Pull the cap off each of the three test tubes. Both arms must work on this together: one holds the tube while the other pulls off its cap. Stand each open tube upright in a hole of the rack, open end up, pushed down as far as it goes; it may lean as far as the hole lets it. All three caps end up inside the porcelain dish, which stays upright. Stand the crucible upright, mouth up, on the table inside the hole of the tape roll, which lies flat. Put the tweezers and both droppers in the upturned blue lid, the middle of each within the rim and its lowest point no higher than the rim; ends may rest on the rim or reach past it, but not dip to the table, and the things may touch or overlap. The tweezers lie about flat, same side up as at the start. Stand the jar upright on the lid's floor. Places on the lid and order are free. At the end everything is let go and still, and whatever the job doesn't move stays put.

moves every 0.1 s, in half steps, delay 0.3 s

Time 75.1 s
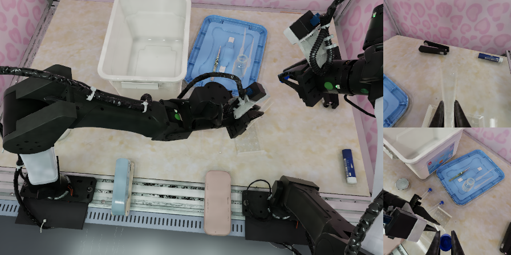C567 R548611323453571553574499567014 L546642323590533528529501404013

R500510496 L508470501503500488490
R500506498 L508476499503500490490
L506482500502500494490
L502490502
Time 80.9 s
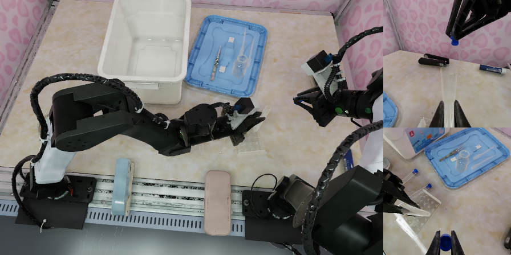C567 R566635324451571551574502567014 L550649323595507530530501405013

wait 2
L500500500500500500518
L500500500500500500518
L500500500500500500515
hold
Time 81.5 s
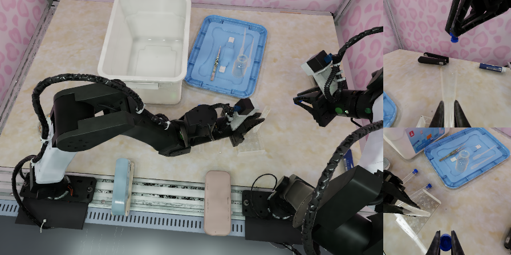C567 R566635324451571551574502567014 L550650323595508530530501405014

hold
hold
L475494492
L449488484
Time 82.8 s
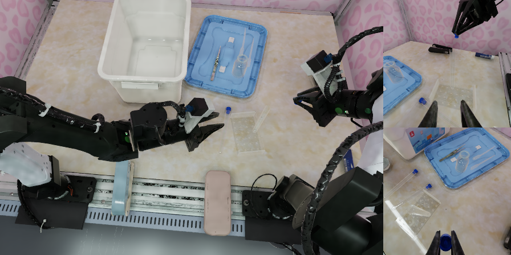C567 R565635324451571551573501568014 L517639315592519534534501406030

R356498479484484505490 L328524479461446563500
R364538505480490500490 L342534486459444565500
R376562528480500496490 L349522494461442563500
R381570547488506495490 L361518497466448555500
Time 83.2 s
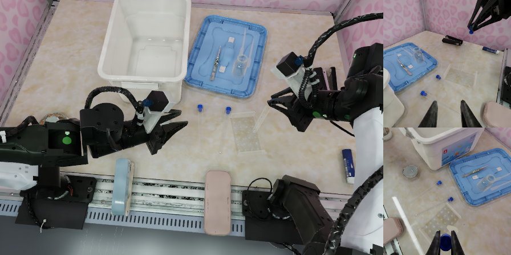C567 R543627316441568544558498581014 L494630311584533544548497412030

R378566558500510496490 L370516500474452548500
R372564562510510499490 L390516503481462538500
R366558561518510503490 L410510503488470531500
R370548560525510508490 L434504507494478523500
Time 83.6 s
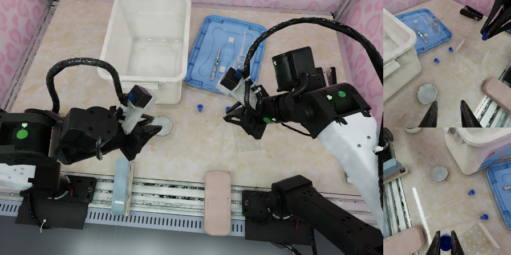C567 R520638311437574522543511590014 L479630307564559550565494424030

R374538560527510512490 L452498508499484516500
R390526559527510512490 L463494509503488510500
R402516554527510514490 L469492508505492508500
R424502550525510514490 L473488510505492508500
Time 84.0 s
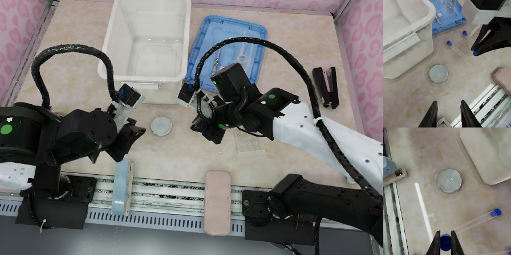C567 R501653312439578516538511592014 L471632306551570551574496432030

R441494543523510512490 L475488510504492506500
R461486539519510511490 L477488508504494506500
R475482534515510509490 L482492505502496504500
R482480529513510509490 L488498503
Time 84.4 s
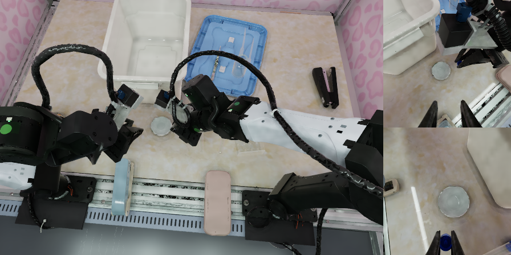C567 R488661314438576519537507593014 L469633306548571552575497434030

R484482527511508507490 L494500500
R486484525511508507490
R488484523510508505490
R490486521508506505490
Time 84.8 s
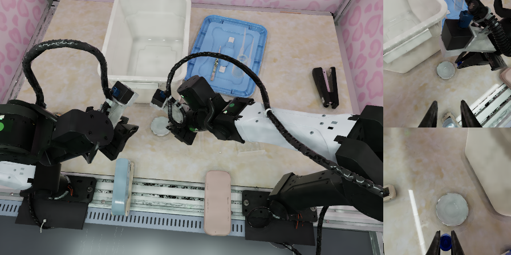C567 R486661316437575522538505593014 L466631307546571554577500436030

R491488515506504504490
R493492509
R494494506
R496494502
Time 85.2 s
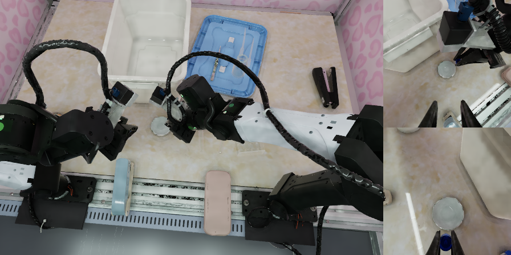C567 R485660318436573526540503592014 L466632307545571554577500436030

R496494502
R498494500
R498496500
hold
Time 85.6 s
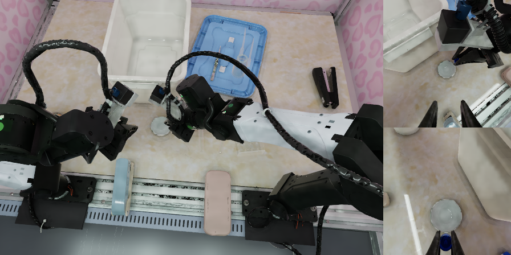C567 R484660319436572527541502591014 L466632307545571554577500436030

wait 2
R479516508
R457534517
R446552524
R446554528
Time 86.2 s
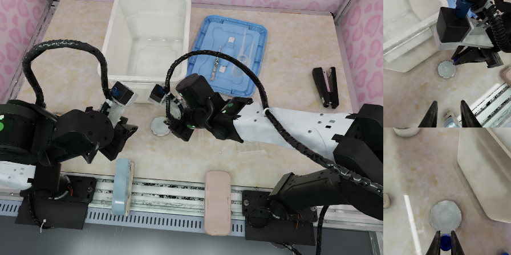C567 R484659319436572527541502591014 L466632307545571554577500436030

R464544523504504504490
R475532518507504508490
R487514513507502508490
R496506506504502506490
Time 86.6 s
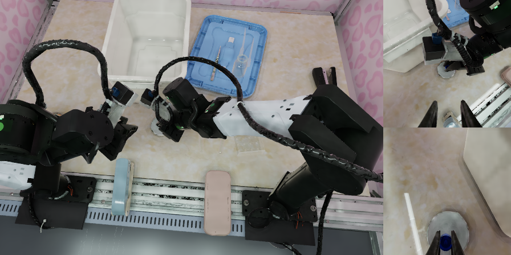C567 R477669321438574525540503592014 L466632307545571554577500436030

R504508500502502502514
R510512497500502498512
R512516495498502496509
R512518495
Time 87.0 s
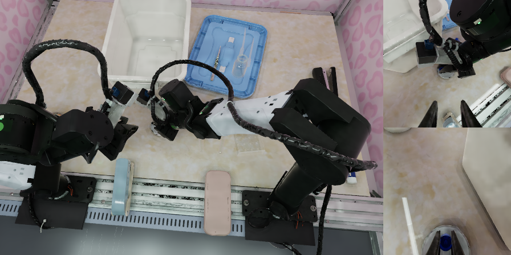C567 R473670324435571527540501592014 L466631307545571554577500436030

R512516495
R510512495
R515484493
R523458490
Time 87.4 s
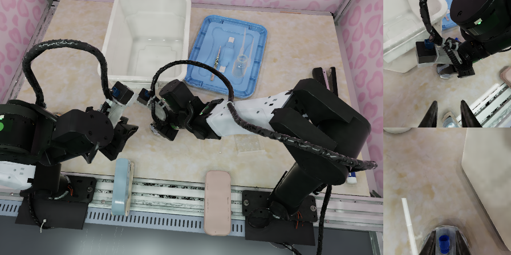C567 R474671324435571528540501591025 L466632307546571554576500436030

R551422480500500500512
R576396472502500500512
R601394458502498498507
R618410451497496492500
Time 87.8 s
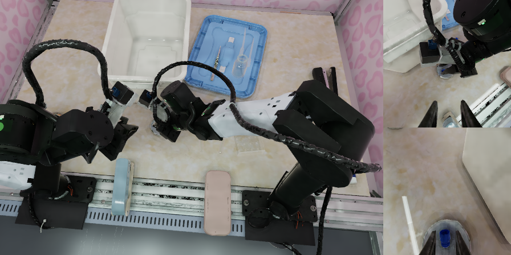C567 R476669323436572527541501591027 L466632307546571554576500436030

R630430442493494487500
R632440438491492483500
R634444437486492481500
R632438442485492483500
